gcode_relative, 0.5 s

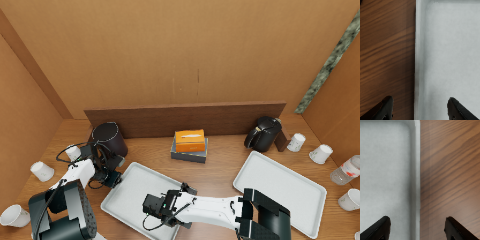R 166 26 67, 29 -17 -94, -45 -89 2, 46. L 314 332 65, 28 -16 -95, -44 -90 2, 46. Camera -43 31 820, 69 0 -73, -2 -100 -2

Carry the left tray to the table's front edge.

T1 G91 G1 X-3.4 Y-6.2 Z-45.0 A-1.8 B0.7 C-0.6 S44.8
T2 G91 G1 X-7.0 Y-3.6 Z-44.9 A-0.5 B1.5 C-0.8 S45.5
